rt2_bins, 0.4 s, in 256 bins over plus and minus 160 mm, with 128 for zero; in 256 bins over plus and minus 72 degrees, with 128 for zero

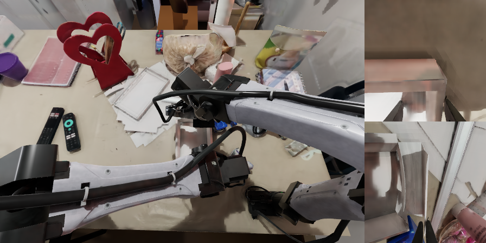R 283 -56 73, 38 0 -93, 93 3 38, 2. L 68 -44 16, -3 -2 -100, -100 -3 3, 47. Camera 52 -3 550, 38 2 -92, 3 -100 -1

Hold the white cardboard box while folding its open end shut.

0 127 128 128 128 129 128 255 128 128 128 128 128 128 126
